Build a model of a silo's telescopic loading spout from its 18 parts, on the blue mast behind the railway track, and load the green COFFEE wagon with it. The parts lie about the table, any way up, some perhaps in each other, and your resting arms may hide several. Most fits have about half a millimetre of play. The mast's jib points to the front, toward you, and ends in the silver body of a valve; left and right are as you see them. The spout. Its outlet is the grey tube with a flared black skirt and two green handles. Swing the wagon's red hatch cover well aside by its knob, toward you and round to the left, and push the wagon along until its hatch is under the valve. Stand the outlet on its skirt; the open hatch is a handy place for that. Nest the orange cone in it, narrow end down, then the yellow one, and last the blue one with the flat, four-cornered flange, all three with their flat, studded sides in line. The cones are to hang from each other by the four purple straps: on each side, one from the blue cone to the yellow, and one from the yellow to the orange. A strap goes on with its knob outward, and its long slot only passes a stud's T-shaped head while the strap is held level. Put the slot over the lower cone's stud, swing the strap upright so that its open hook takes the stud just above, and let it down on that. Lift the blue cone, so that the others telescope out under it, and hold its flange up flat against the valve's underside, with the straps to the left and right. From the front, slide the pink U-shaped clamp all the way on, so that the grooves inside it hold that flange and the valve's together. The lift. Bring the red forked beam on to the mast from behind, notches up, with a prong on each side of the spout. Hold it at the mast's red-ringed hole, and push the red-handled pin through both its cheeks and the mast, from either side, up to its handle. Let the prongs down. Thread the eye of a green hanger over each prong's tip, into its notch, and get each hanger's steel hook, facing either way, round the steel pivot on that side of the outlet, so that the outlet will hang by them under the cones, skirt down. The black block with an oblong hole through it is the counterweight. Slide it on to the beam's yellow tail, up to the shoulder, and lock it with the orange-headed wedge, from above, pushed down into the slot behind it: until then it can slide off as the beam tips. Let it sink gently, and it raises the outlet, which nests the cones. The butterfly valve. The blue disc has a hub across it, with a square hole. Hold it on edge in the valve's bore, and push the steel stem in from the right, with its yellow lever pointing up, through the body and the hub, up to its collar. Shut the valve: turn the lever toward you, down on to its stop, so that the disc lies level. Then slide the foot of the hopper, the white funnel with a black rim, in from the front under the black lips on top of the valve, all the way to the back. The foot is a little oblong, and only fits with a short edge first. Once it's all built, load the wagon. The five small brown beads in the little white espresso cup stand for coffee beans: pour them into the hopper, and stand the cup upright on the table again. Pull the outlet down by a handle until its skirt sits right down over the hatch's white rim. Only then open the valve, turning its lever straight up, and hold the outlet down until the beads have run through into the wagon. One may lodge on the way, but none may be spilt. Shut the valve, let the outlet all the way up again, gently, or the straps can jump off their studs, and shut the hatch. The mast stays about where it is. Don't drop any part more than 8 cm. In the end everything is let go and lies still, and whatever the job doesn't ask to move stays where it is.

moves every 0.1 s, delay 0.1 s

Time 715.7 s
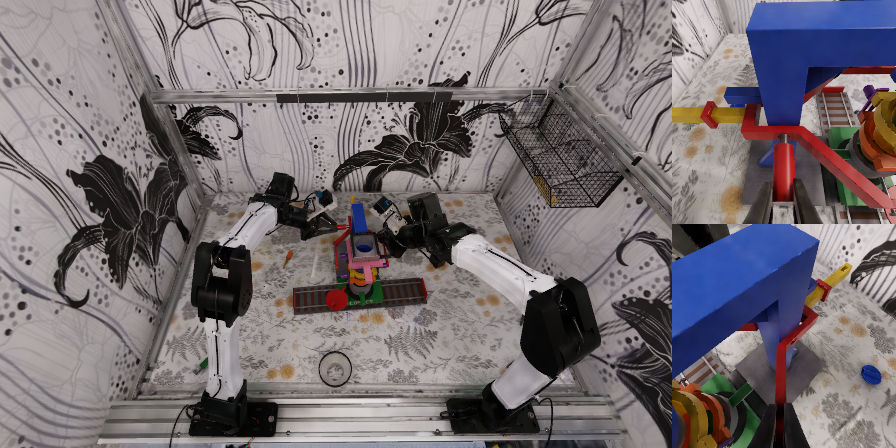C551 R528674388441565549564500577007 L499676399587549510511501401014

L510502502
L510502502
L509502502
L509502502
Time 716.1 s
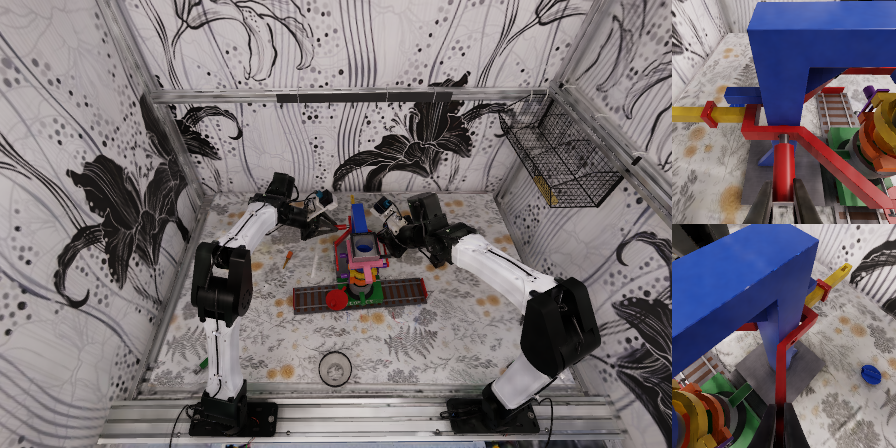C551 R528674388441565549564500577007 L499676399587549510511500401014

L509502503
L509502503
L509502503
L509502502
L509502503
L509502503
L509502503502502499490
L509501503502502499490
L509501502502502499490
L509500501502502499490
L509500500502502499490
L509499499502503499490
L509498498502503498490
L509498497502503498490
L510497496502503498490
L510496496501503498490
L510497496501503498490
L510497497501503498490
L510497497501503498490
L511498496501503498490
L511497496501503498490
L512497496501503498490
L512497496501503498490
L512496497501503498490
L513497498502503499490
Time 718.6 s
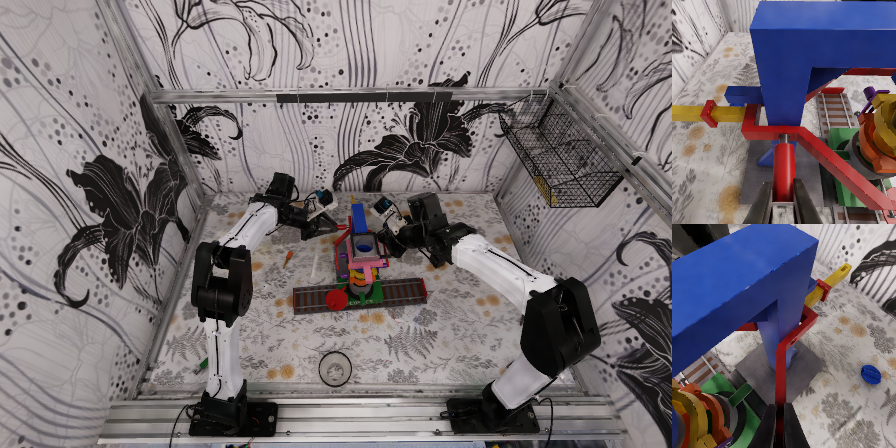C551 R528674388441565549564500577007 L500676399587549510512499401014

L513498498502502499490
L514498498501502499490
L514499497502502499490
L514498497502502499490
L515498497502502499490
L515498498502502499490
L515498498502502499490
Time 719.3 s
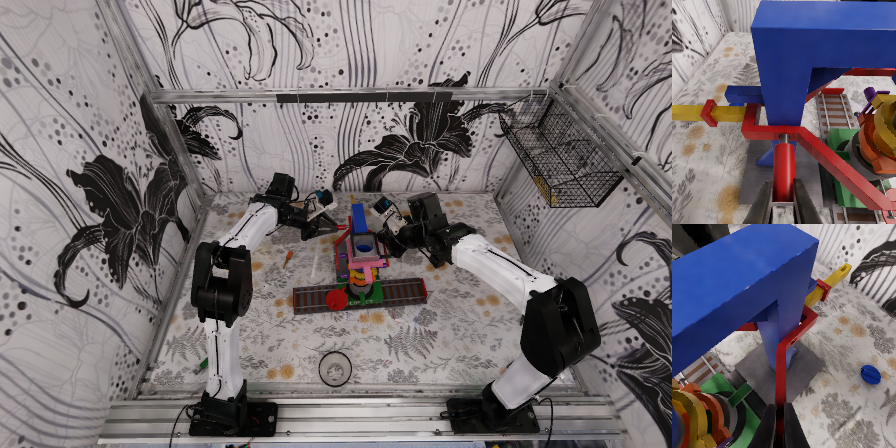C551 R528674388441565549564499577007 L500676399587549510512499401014

L515498498502503499490
L515498498502503499490
L515498498502503499490
L515498498502503499490
L515498498502503499490
L515498498502503499490
L515498498502503499490
L515498498502503499490
L515498498502503499490
L515498498502503499490
L515498498502503499490
L515498498502503499490
L515498498502503499490
L515498498502503499490
L515498498502503499490
L515498498502503499490
L515498498502503499490
R500501501500500501493 L515498498502503499490
R501502501500499503493 L515498498502503499490
R501501501500498502493 L515498498502503499490
R501501502500497501493 L515498498502503499490
R501500502500497499493 L515498498502503499490
R501498502500497497493 L515498498502503499490
